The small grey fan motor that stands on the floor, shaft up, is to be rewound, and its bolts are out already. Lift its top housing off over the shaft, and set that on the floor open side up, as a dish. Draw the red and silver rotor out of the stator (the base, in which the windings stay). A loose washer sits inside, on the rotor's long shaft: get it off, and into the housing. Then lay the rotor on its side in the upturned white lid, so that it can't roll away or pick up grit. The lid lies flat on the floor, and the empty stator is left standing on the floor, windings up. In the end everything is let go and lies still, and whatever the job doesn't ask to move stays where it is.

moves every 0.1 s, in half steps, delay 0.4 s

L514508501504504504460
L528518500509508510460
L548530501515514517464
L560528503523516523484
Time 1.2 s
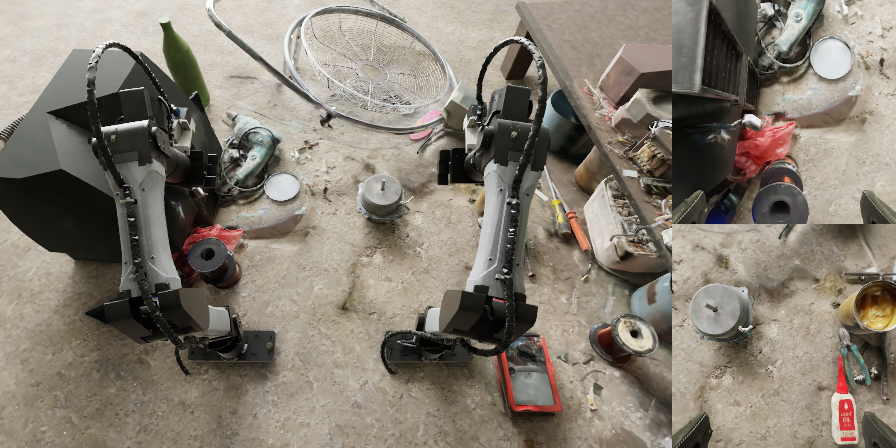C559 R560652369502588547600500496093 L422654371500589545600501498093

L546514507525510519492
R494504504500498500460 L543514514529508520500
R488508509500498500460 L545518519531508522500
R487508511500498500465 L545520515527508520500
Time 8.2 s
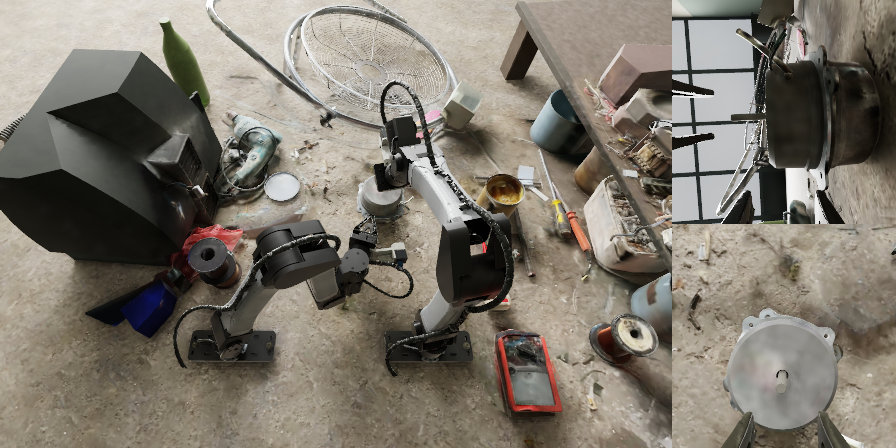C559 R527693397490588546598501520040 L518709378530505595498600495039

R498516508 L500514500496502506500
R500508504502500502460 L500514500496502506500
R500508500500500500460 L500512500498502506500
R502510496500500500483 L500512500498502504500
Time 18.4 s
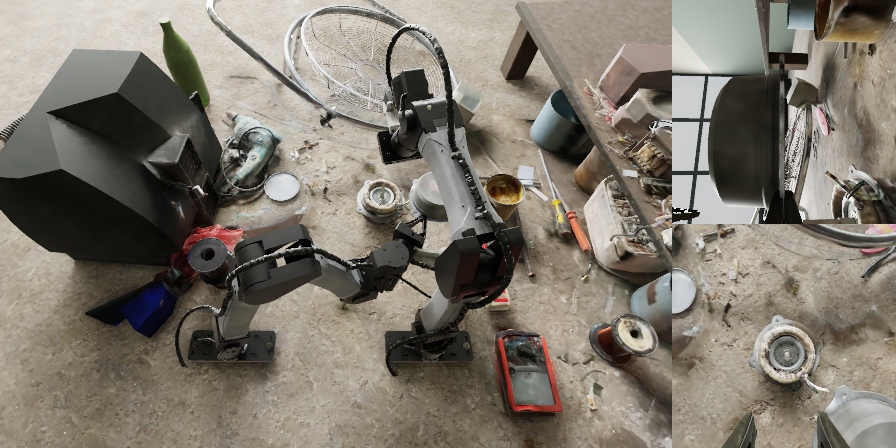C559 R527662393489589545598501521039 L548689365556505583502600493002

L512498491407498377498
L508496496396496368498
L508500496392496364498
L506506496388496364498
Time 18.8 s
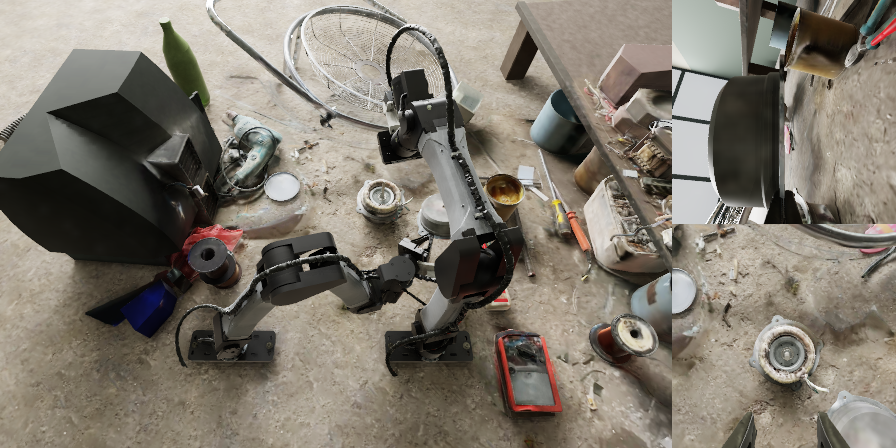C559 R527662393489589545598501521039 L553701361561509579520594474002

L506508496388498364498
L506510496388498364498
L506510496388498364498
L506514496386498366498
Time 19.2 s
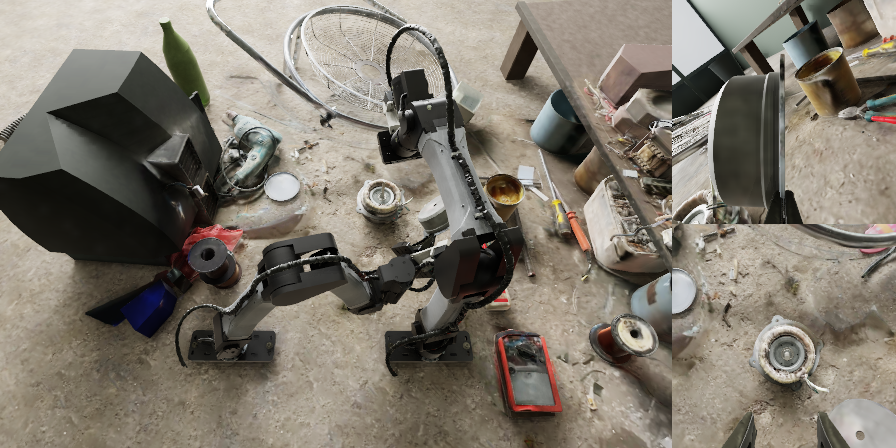C559 R527662393489589545598501521039 L554700360562508578567546442002

L506516496386498366498
L506516496386498368498
R498516504500506498495 L506536496406498395498
R497530510500510498495 L504554496427498422498
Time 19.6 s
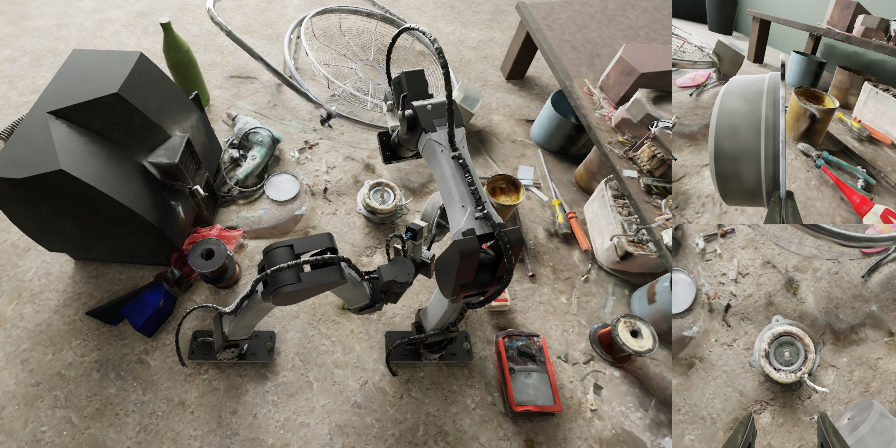C559 R527662393489589545598501521039 L554698360564507577573464442002

R497552518502516498500 L504574496441498443498
R495562526504522500500 L504590496447498455498
R494568534506526500500 L502588496458500468498
R494566540510530499500 L502576496466500474498
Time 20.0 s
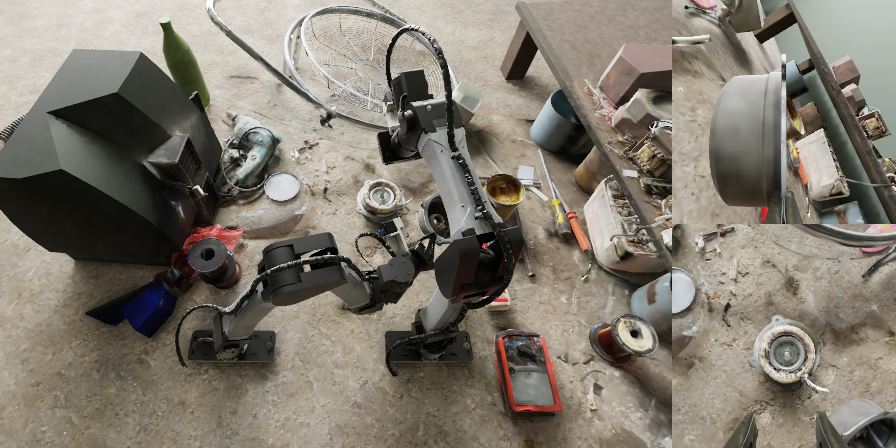C559 R527664392489589545598501521037 L554698361565505576535409477002

R494568544512532499500 L502564496477500483498
R494574544510534499500 L502558496485500491498
R496572542508528500500 L502558496490502497498
R498570538506524500500 L500562496492502502498
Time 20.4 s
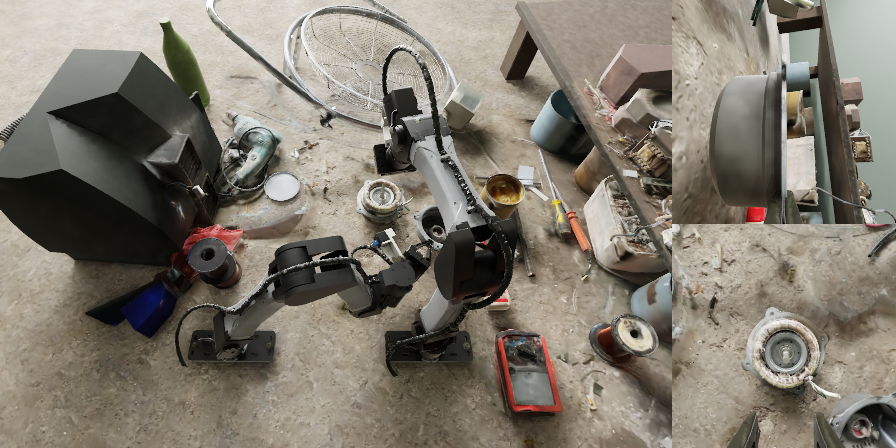C559 R526676394494590542599501513035 L554708361565510576514401501002

R500566530506516500500 L498552496494502506538
R499562524506512498500 L496544496494502508538
R497562520506508498500 L494546494495502512525
R497564518504506498500 L492552494495502514500
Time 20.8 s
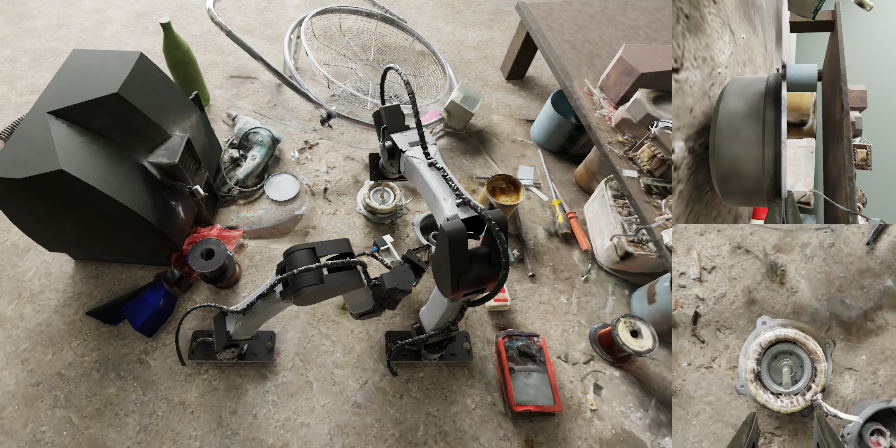C559 R526687397499589545600500502035 L554714361565512575509401508002

R497564516504506498500 L479550481493502516500
R499562516504506498500 L466546466493502518500
R499548516504506498500 L449544453489502521500
R499536514504504498500 L439534447489502521500
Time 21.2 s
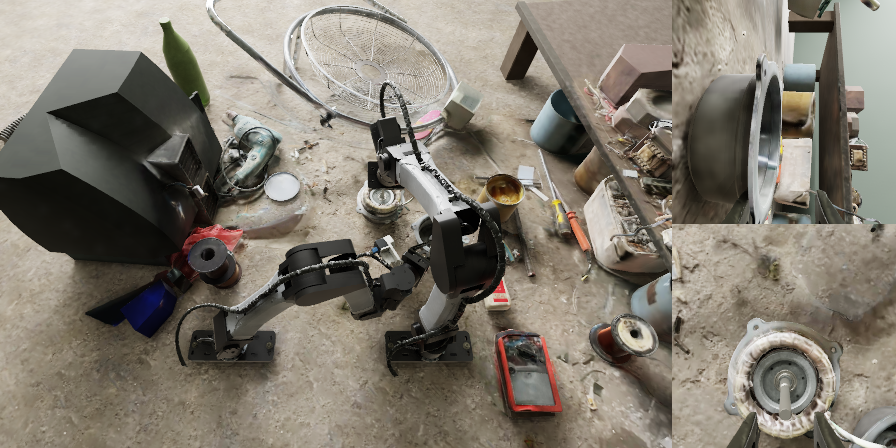C559 R526696398501589545600500498035 L555714361565510575506401509039

R499522514504504500500 L424520468493504526500
R499516510 L409520489498506532500
R500514508 L422532498500506534500
R500516506 L422536508502508538500
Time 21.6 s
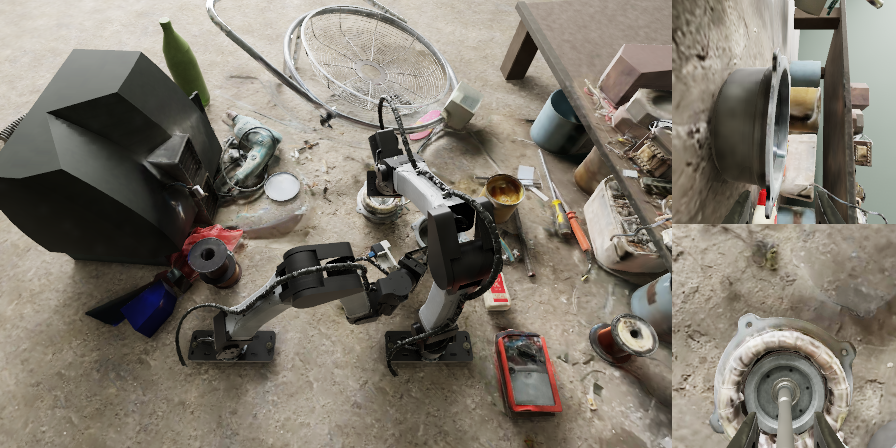C559 R526704398501589546600500498035 L552715356566513574508401511039

R500516504 L419540513502512542500
R500516502498504496500 L405536515503514546500
R502518502498504496500 L428538508502512540500
R502518502498504496500 L434538504502514540500
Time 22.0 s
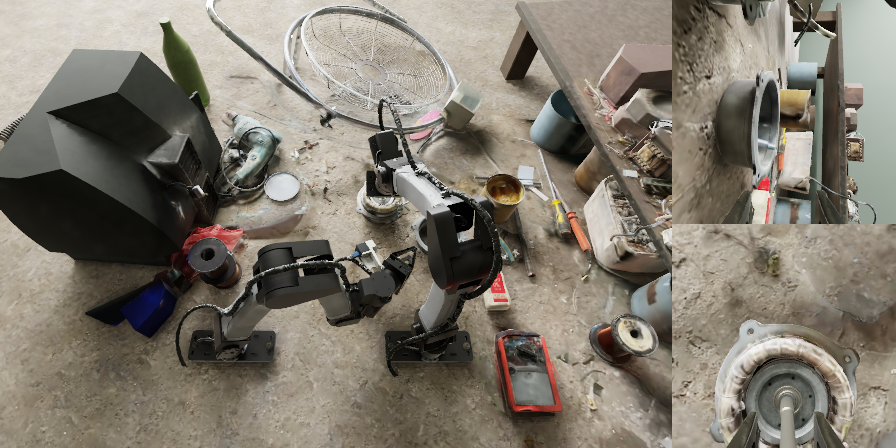C559 R526704400501588548600501498035 L542709354566515573511401510039

R502518502498504496500 L428546504502518544500
R502518502496504496500 L408546505501518550500
R502518502496504496500 L428544506500514542500
R500516500 L434544498498516542500
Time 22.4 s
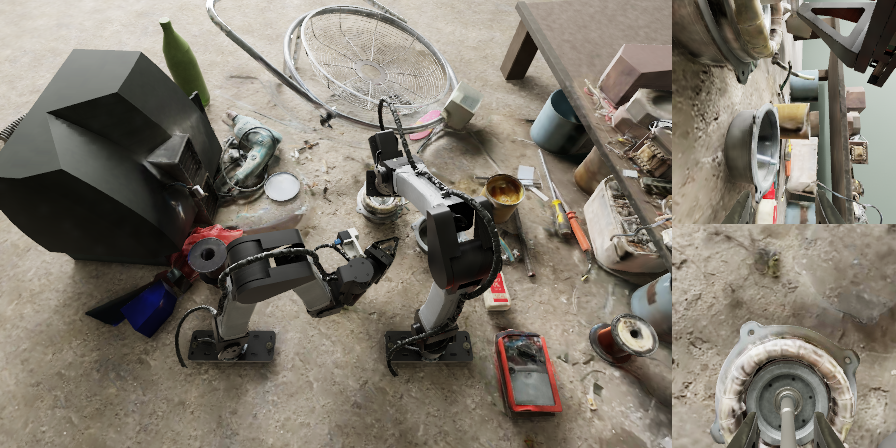C559 R526704400501588548600501498035 L530705359566518573519402507039

R500510502 L428554496497520546500
R500508502 L408556501497520550500
R500508502 L430556498496516542500
R500508502 L441562489494518542500
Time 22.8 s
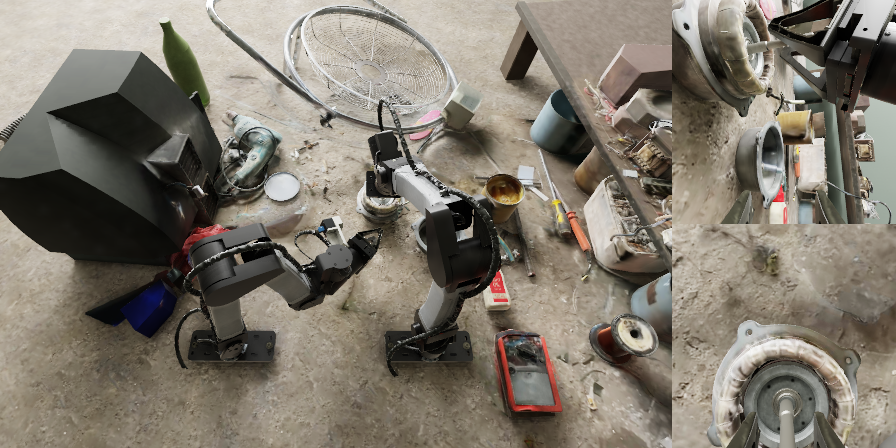C559 R526705400501588547600500497035 L520700363567520571527404501039

R500508502 L447572483490518545500
R500506502 L439568485490516543500
L443562487490514539500
L455568483488514535500
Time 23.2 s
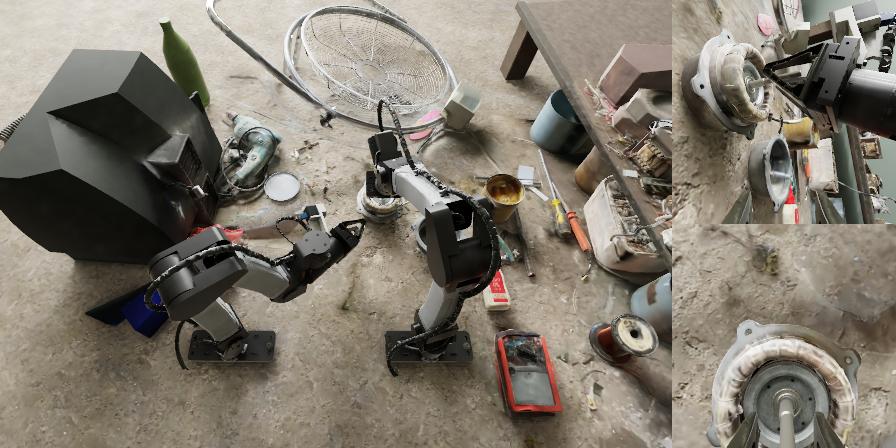C559 R526705400501588547600500497035 L510696367568523570536407495039

R500496502 L467578478484512533500
R498496502 L471578478484512531500
R498496502 L471572480486510529500
R498496502 L467566482485508527500
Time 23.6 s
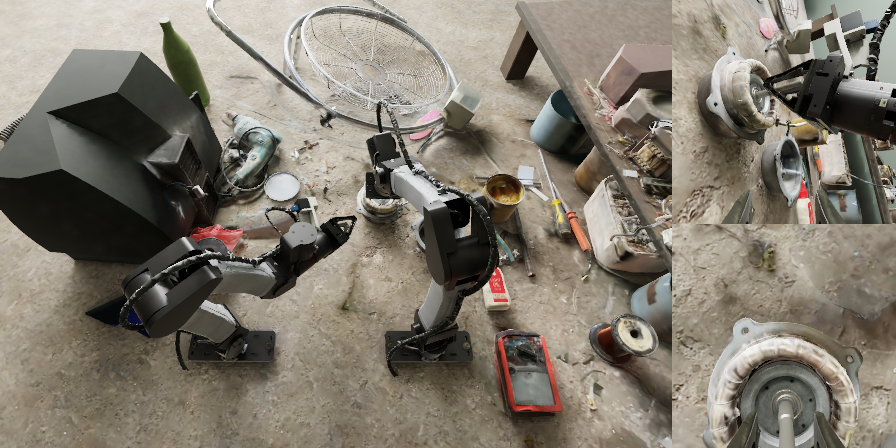C559 R526707400503589546600499496035 L503694369568526568543410491039

R500496502 L469562482487508525500
L469562482487508525500
L469564482485508525500
L475566481485508523500
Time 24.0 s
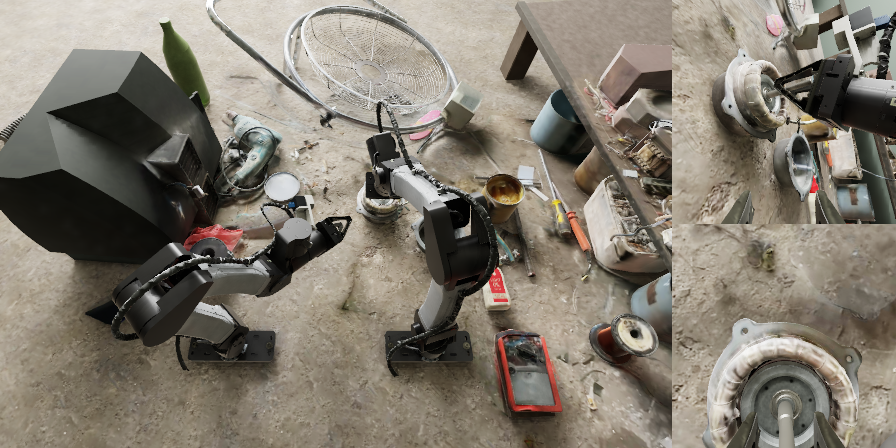C559 R526707400503589546600499496035 L500695369568530567548413490039

L481566479485508521500
L487568479485506519500
R498496502 L487566479485504517500
L487566479485504517500
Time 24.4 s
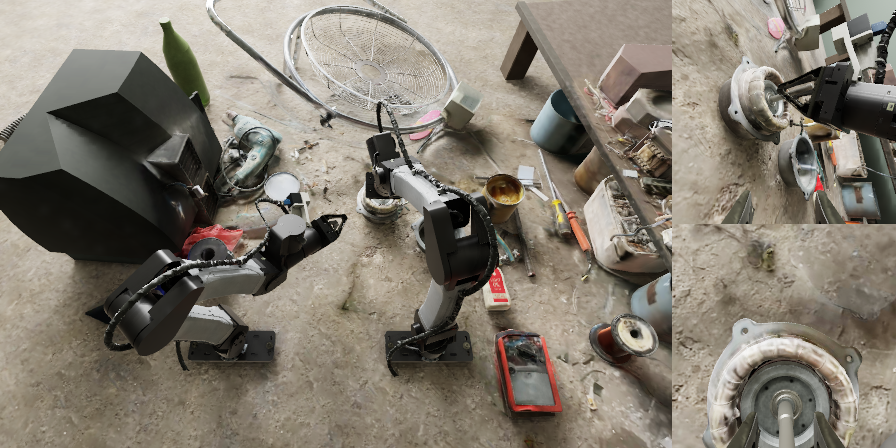C559 R526707400503589546600499496035 L497694370568532566551415489039

L487566479485504517500
L487564481485504517500
L487564481485504517500
L487564481485504517500
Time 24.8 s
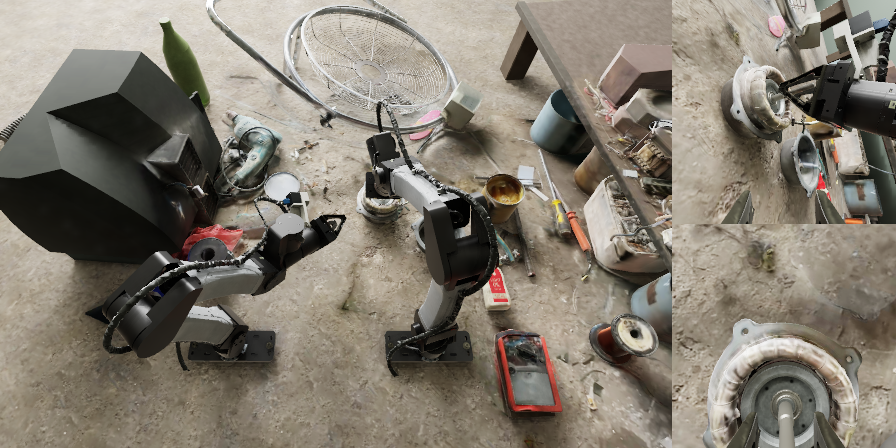C559 R526706400503589546600499496035 L497695370568532565552415488039

L487564481485504517500
L487564481485504517500
L487558483487502515500
L491544488489502511500
L494524494494500506500
L498510498
L498508500
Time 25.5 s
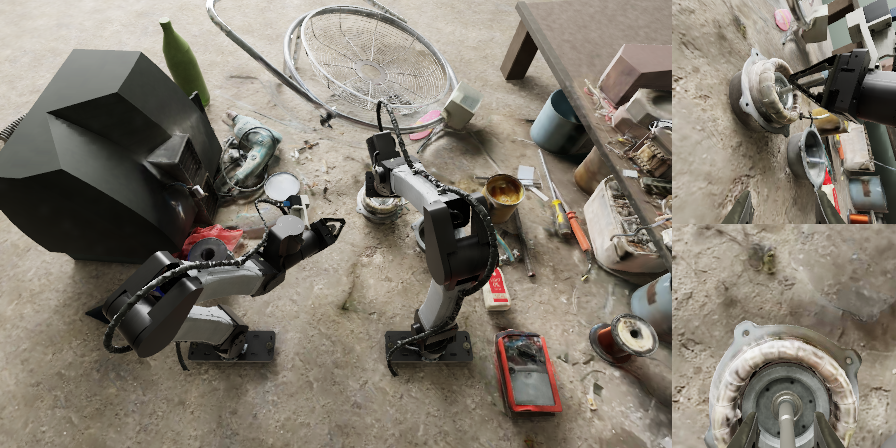C559 R526706400503588547600499496035 L496698368568537563554417490039

L498508500
L498508500
L498508500
L498508500
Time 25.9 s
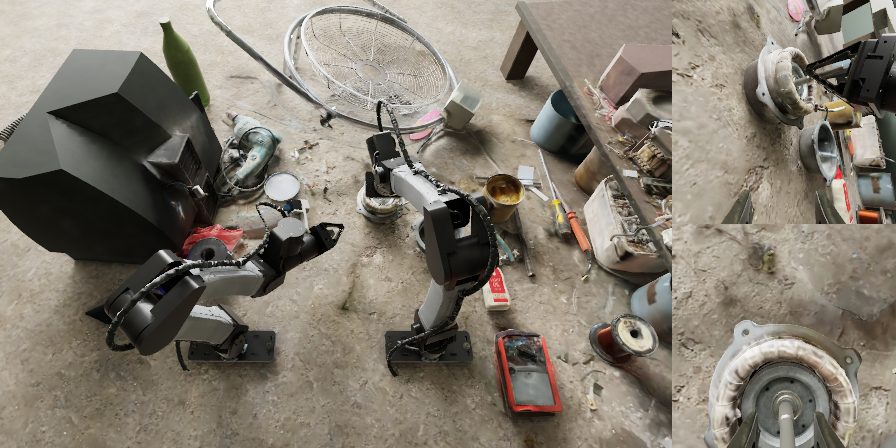C559 R526706400503588546600499496035 L496702367567540562557418492039

L498508500
L498508500
L498506500
L498504500
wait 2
R502510498
R502518494498500502500
R502524494
R502532492
R501536490
R501536490
R502534492
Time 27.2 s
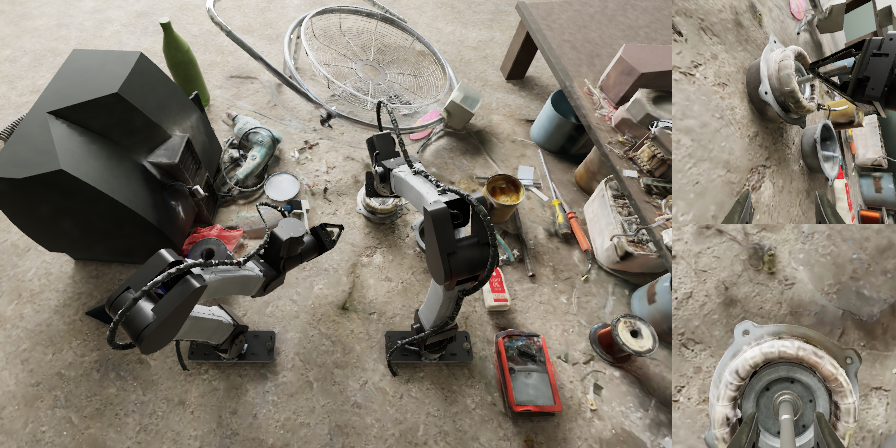C559 R526706400503588547600499496035 L496702367567541562557418492039

R502532494
R502532494
R502532494
R502532492
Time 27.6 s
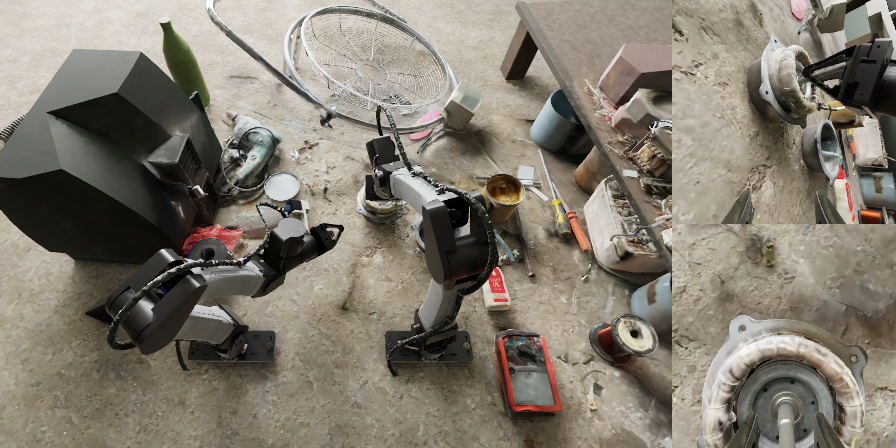C559 R526709399503589546600499496035 L496703367567541562557418492039

R502532492
R502526492
R502522494
R502520492496500502478
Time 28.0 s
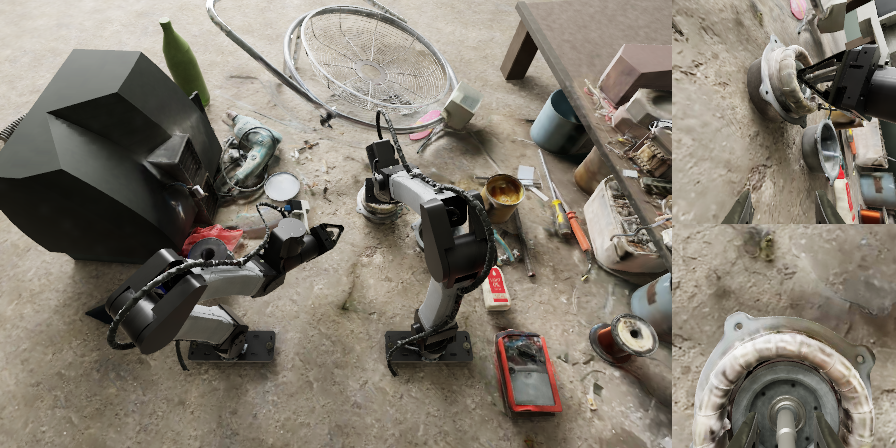C559 R526712399503589546600499496035 L496703367567541562557418492039

R502520492496500502478
R503520490496500500488
R503520490496500500489
R503520490496500500489
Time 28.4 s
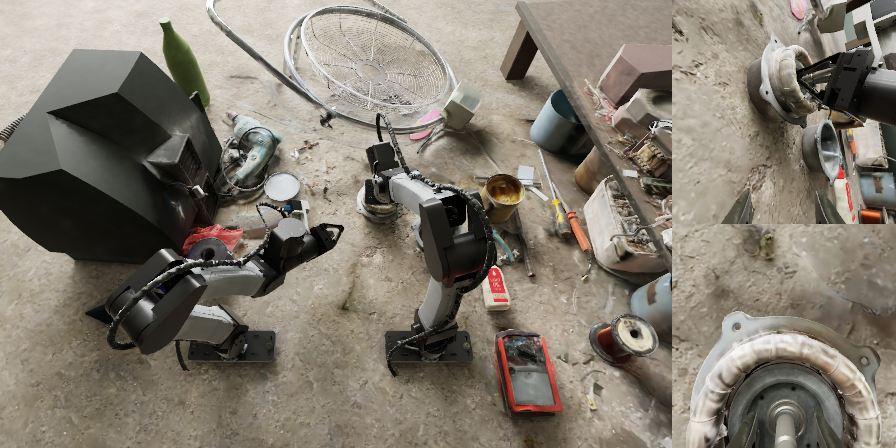C559 R526713399502588547600499496030 L496703367567541562557418492039

R503520490496500500489
R505508484492500500490
R507494480488500499490
R507474482488500499490
R505456484490502499490
R504440492494502500490
R505432490
R505424490
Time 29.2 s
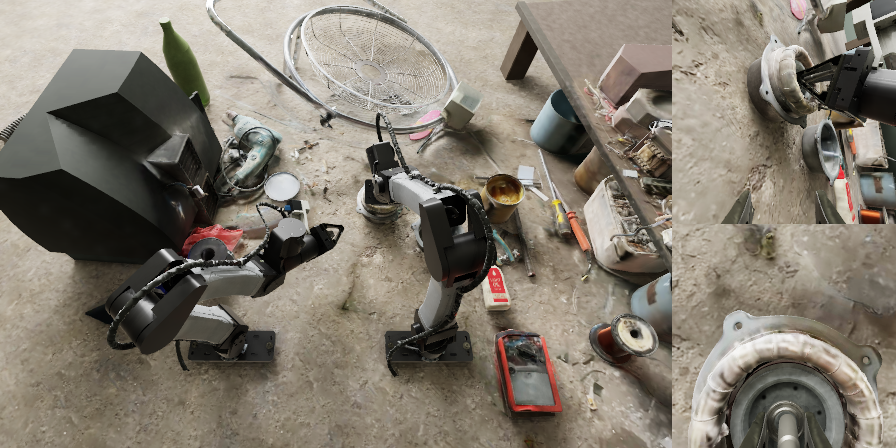C559 R526713399502589546600499496025 L496703367567541562557418492039

R505418488
R505414486498500500490
R507412484
R507404486500498502490
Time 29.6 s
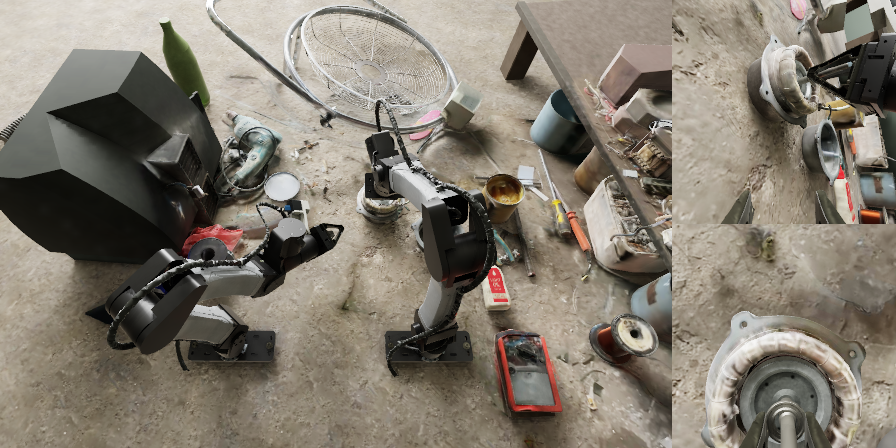C559 R526707399503591542600498496025 L496703367567541562557418492039

R507398488502496502490
R537426478502494504490
R564456468502490504490
R570484462498492502490
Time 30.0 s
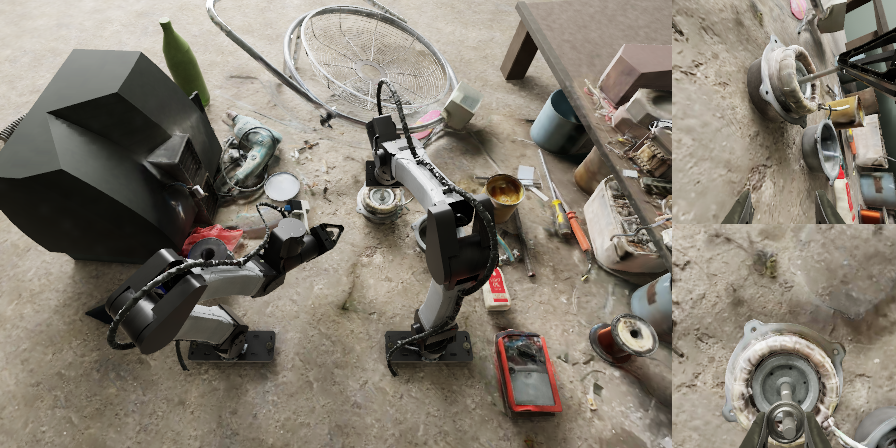C559 R526695400503591542600498496025 L496703367567541562557418492039

R574502460498492500490
R568512462498490500490
R572514460498490500490
R576518470502494500490
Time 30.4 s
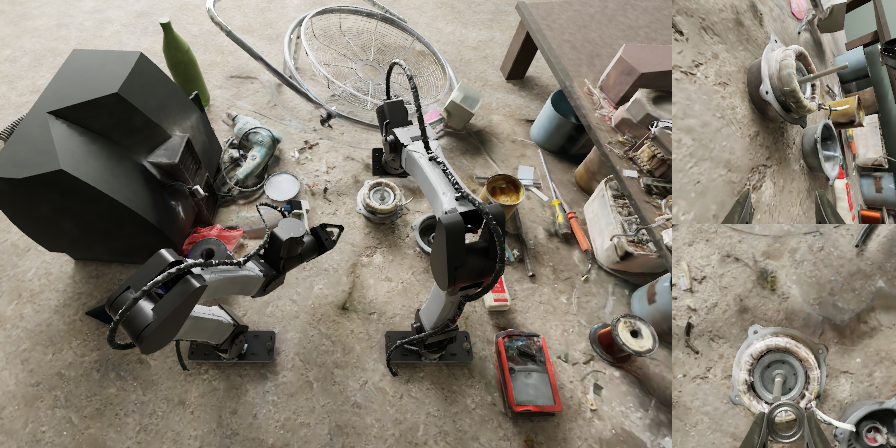C559 R530685399501590544600500497025 L496703367567541562557418492039

R573524478506494500490
R565532480506494500490
R555544485506494500490
R547550489506494500490
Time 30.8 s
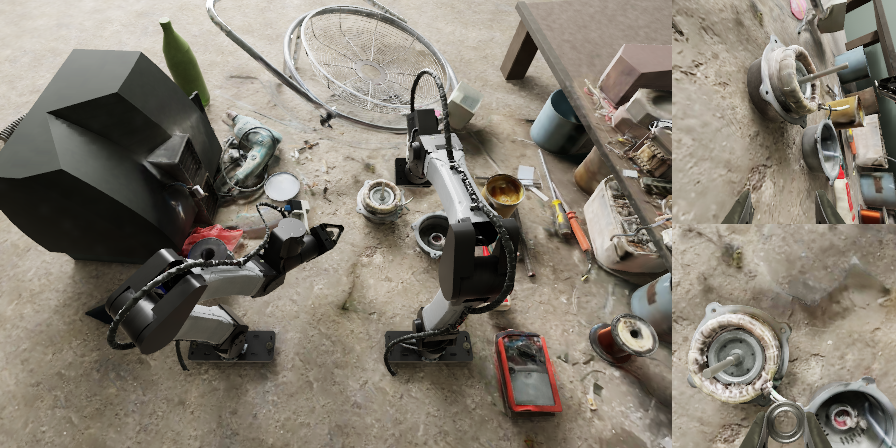C559 R543689393501592540600500497024 L496703367567541562557418492039

R540552492506494500490
R528532498508496500490
R522528499506496500490
R518528497
